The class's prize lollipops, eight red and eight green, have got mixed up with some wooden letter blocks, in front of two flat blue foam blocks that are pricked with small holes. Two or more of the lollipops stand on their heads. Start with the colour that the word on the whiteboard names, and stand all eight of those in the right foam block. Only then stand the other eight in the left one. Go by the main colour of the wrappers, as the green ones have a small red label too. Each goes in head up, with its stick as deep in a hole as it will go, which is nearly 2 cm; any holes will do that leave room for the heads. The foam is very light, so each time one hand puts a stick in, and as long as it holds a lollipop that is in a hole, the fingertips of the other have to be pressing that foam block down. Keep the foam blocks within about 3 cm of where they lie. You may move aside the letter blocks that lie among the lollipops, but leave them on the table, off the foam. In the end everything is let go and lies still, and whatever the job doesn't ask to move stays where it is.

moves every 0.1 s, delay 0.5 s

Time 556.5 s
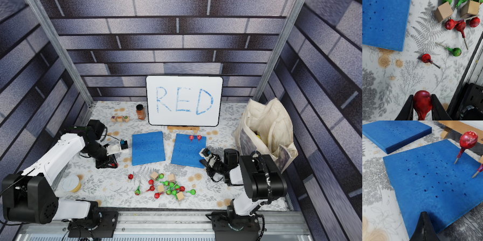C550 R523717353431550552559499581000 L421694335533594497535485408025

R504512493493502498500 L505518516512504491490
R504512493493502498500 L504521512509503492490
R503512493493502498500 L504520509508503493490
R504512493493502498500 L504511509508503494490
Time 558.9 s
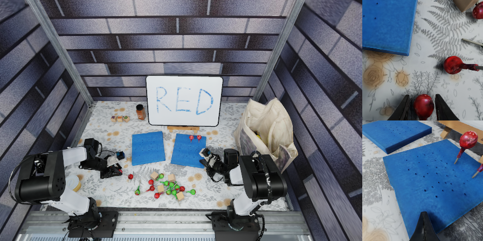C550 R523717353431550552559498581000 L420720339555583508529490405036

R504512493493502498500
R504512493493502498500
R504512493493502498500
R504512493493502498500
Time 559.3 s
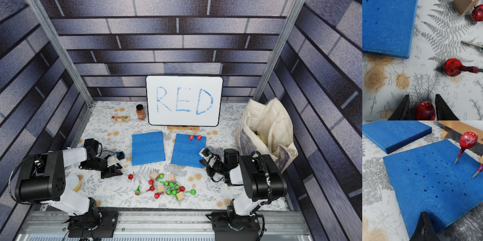C550 R523717353431550552559498581000 L420720339557582509528491405036

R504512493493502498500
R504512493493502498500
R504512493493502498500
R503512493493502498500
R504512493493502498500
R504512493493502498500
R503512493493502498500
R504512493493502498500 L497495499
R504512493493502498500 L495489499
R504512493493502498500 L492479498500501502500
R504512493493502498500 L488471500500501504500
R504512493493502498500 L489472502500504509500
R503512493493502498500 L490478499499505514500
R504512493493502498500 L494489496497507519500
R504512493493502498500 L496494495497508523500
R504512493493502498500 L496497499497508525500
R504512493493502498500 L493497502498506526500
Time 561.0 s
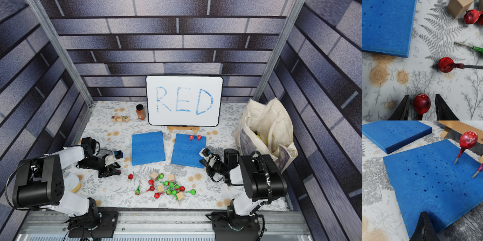C550 R523717353431550552559498581000 L419714339556583509528492404036

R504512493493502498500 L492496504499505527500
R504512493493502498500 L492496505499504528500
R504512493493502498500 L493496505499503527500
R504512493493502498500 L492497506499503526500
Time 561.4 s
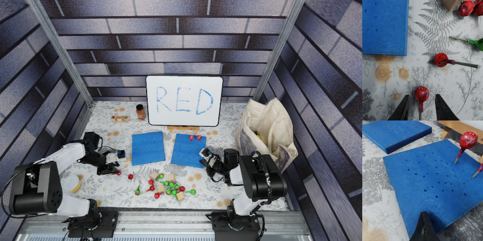C550 R523717353431550552559498581000 L419711338543590504519496402036

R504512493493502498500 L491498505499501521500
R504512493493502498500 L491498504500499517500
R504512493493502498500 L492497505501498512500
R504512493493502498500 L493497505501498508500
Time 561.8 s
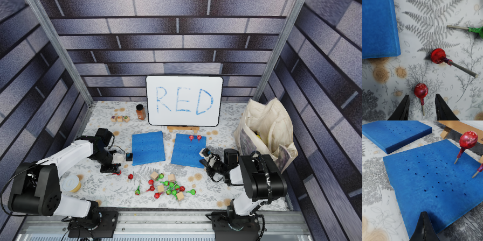C550 R523717353431550552559498581000 L420710338520598500508498400036

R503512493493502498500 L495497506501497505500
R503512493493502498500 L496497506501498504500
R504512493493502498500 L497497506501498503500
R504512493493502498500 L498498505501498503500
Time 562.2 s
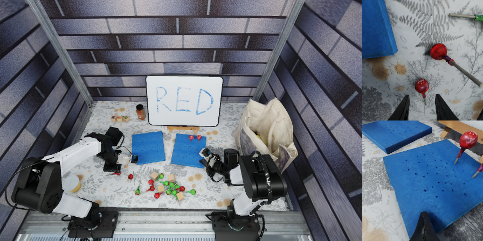C550 R523717353431550552559498581000 L420710338503600498504498400036

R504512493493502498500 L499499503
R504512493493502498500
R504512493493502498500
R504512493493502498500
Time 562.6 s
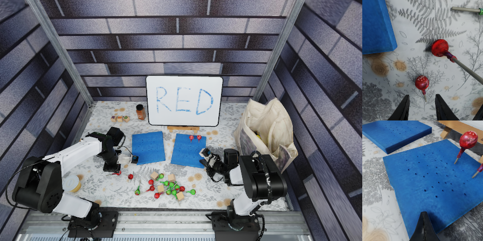C550 R523717353431550552559498581000 L419710338499600499505499400036

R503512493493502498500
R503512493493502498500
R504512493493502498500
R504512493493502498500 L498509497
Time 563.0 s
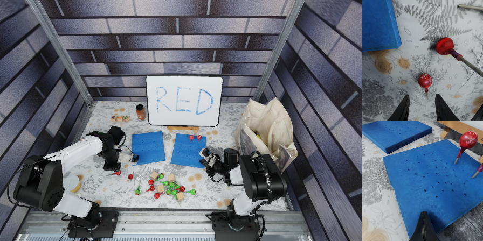C550 R523717353431550552559498581000 L419709339496600499507499400036

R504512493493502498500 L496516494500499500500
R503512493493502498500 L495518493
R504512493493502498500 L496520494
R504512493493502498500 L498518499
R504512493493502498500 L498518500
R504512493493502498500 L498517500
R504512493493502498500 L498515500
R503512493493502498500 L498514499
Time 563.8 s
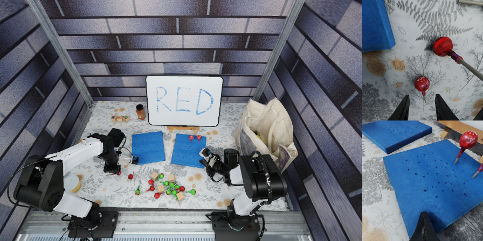C550 R523717353431550552559498581000 L418712337496600498507499400036

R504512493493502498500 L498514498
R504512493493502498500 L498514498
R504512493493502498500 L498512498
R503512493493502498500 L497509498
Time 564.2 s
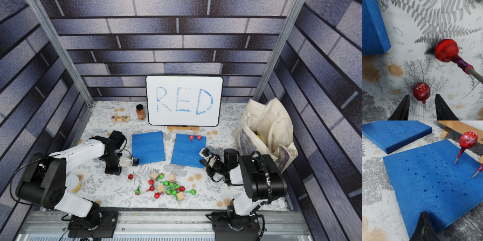C550 R523717353431550552559498581000 L418716337496600499507499400036

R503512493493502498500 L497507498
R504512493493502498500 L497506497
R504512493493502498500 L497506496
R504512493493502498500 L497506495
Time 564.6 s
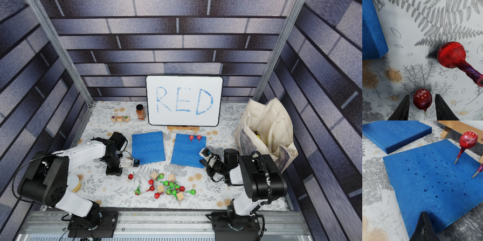C550 R523717353431550552559498581000 L418719338496600499507499400036

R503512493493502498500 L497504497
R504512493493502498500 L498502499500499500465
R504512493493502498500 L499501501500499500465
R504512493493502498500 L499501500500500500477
